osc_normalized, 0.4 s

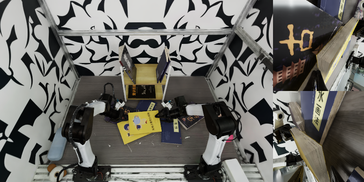R 319 -86 43, -1 88 -48, -1 -48 -88, 45. L 308 131 46, -1 -74 -67, -17 -66 74, 0. Camera -120 67 891, 62 -1 -78, -1 -100 0

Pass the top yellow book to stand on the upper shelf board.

[0.006, 0.133, 0.102, 0.003, -0.004, -0.007, 0.00, 0.000, 0.002, -0.001, 0.000, 0.000, 0.000, 1.00]
